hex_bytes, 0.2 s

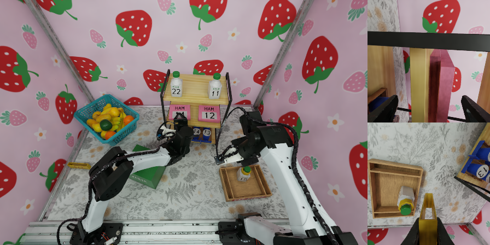R 210 576 293, -9 96 26, -31 -27 91, 17. L -25 610 511, -11 13 98, -1 -99 13, 83. Camera 791, 0 77 63, 100 0 0

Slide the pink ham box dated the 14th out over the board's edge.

800800800800800800FFF7E881584F7FA8017F8159
